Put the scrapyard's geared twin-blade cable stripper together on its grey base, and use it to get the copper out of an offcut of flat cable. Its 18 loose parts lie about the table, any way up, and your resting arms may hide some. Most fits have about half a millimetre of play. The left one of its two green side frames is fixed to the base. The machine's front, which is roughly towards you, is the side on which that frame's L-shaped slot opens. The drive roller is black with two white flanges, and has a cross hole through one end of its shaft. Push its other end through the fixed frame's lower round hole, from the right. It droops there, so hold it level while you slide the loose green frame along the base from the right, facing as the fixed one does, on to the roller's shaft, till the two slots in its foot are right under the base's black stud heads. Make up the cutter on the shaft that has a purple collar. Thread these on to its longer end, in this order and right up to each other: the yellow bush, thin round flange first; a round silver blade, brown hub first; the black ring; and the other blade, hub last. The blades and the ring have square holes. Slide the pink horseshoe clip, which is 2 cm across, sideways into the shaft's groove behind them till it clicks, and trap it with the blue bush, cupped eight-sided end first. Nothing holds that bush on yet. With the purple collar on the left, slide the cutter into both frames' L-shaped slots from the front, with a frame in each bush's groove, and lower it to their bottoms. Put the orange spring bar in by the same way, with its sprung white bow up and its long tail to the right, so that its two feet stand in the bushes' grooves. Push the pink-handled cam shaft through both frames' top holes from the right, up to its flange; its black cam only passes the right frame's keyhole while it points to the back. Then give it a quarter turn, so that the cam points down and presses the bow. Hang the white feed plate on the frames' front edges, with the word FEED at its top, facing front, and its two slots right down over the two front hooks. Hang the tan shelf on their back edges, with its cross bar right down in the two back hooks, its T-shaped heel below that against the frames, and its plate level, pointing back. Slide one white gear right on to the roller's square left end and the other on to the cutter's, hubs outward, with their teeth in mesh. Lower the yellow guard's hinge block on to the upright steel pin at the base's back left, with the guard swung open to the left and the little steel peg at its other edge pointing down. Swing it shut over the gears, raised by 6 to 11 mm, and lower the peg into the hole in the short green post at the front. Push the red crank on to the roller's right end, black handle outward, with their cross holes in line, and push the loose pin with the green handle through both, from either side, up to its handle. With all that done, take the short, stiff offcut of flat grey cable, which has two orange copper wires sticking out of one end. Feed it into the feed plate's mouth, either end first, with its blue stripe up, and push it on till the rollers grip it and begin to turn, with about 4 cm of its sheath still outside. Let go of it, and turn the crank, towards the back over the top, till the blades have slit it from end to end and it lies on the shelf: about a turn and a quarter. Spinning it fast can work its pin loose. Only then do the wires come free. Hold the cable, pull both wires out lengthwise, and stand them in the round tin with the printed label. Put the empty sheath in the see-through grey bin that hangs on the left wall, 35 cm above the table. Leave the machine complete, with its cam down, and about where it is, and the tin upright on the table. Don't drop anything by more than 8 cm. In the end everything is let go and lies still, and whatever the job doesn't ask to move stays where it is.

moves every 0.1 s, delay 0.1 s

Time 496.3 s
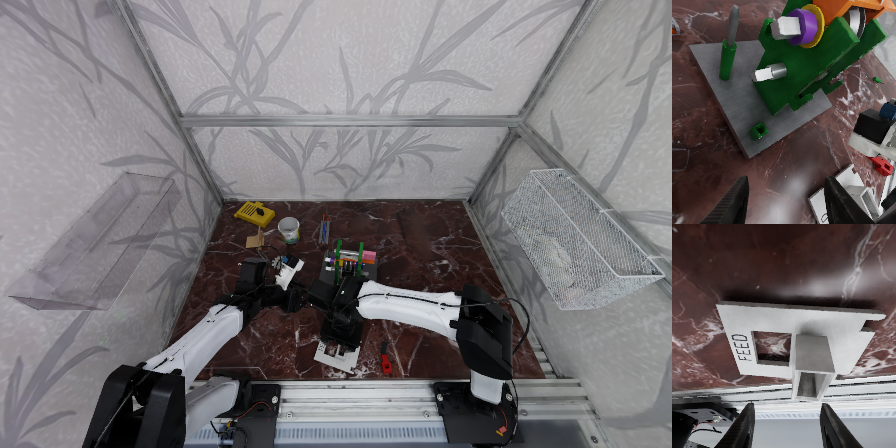C551 R506686286485596476595507469047 L485675322574556536564454439054

R513506499499502492500
R513506499499501493500
R513506499499501493500
R514506498499501493500
R514506498499501493500
R514506498499501493500
R514506498499501493500
R514506498499501493500
R513506498499501493500
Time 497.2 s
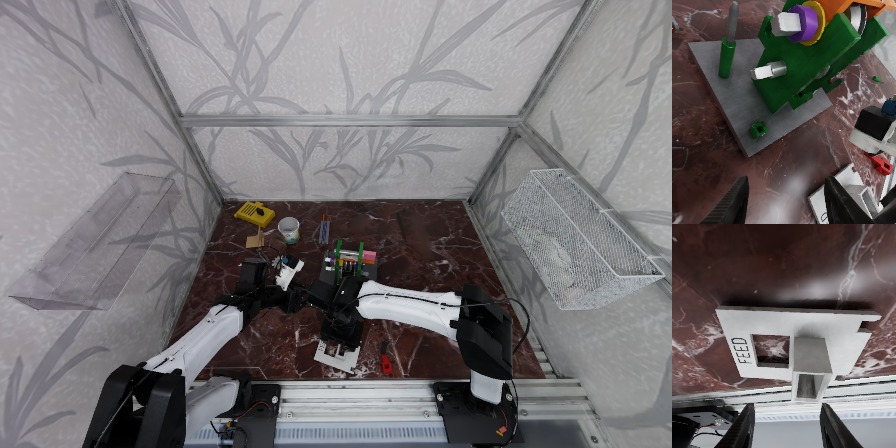C551 R506686286486596476595506468047 L485676322574557536564454439054

R511506498499501494500
R508505499499500496500
R506505499499500497500
R505505499499500497500
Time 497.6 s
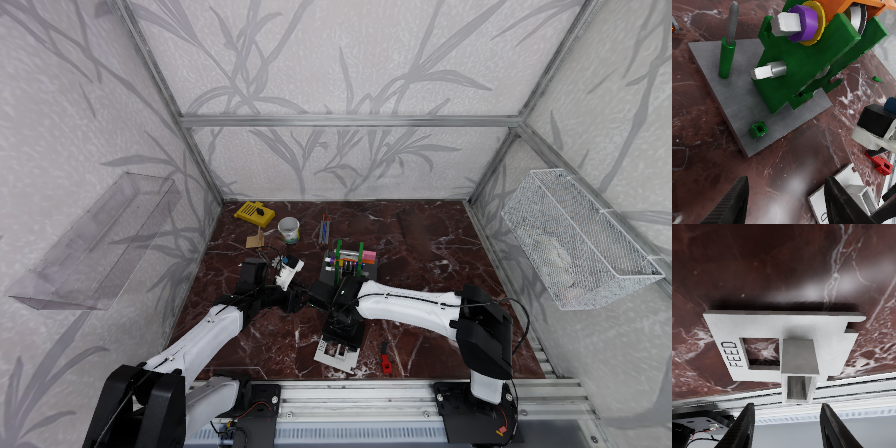C551 R508687286489597476595503468047 L485676322574557536564454439054

R505505498499500497500
R505504499
R504504499
R504504499
R504504499
R503504499
R503504499
R503504499
R503503499
R503503499
R503502499
R503502500
R502502500
R502502500
R502502499
R502502500
R502502500
R502502500
R502502499
R502502500
R502502500
R502501500
R502501499
R502501499
R502509499500500499491
R503515498500500499491
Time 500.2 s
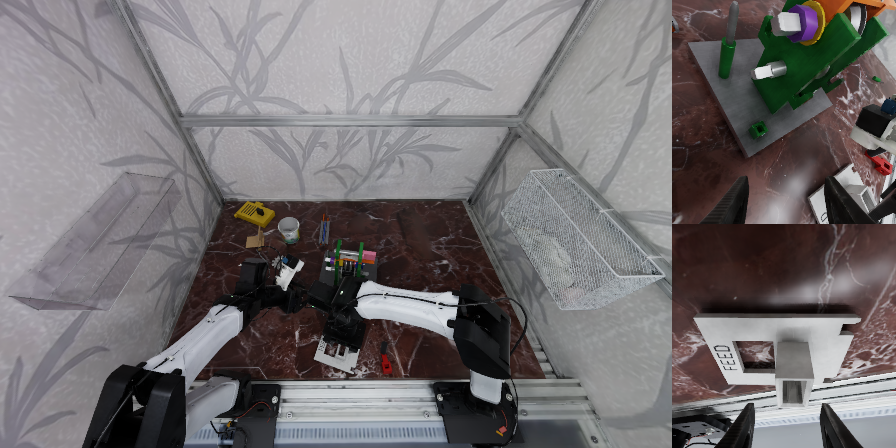C551 R509688286491597476595501468043 L485676322574557536564454439054

R503520498500500499495
R501516499
R498513499
R496511499
